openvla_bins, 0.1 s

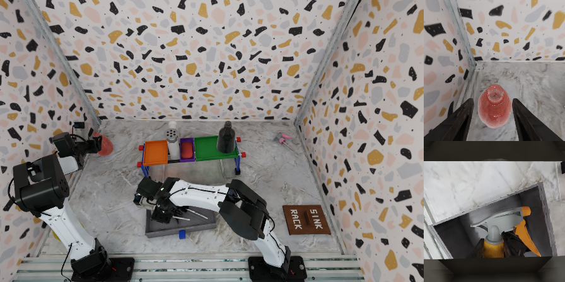R -192 290 821, -26 58 77, 20 -75 63, 31. L -555 -15 980, -1 -47 88, 100 0 1, 60. Camera 873, 1 -64 -77

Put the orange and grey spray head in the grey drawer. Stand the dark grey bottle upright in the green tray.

128 130 130 128 127 127 0 128 127 130 128 128 128 165
